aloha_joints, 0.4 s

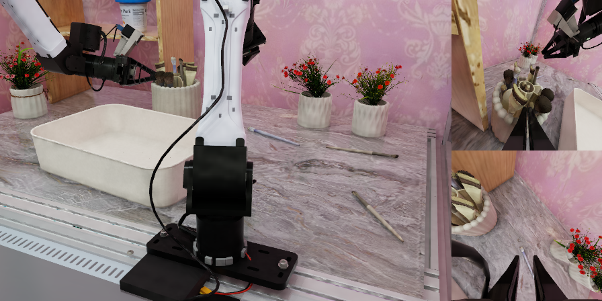R joints 19 113 98 -32 -3 -31, 510 -120 175, 60 26 -75, 67 -67 31, 22. L joints -8 119 61 42 55 -4, 468 96 132, 42 -89 -16, -84 -45 30, 4. Camera -438 -509 378, 84 38 -39, 41 -91 0
[-0.145, 2.082, 1.070, 0.732, 0.962, -0.068, 0.04, 0.334, 1.979, 1.702, -0.555, -0.050, -0.536, 0.24]

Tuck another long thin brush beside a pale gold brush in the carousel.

[-0.145, 2.099, 1.067, 0.703, 0.962, -0.071, 0.05, 0.262, 2.329, 2.144, -1.065, -0.057, -0.836, 0.24]
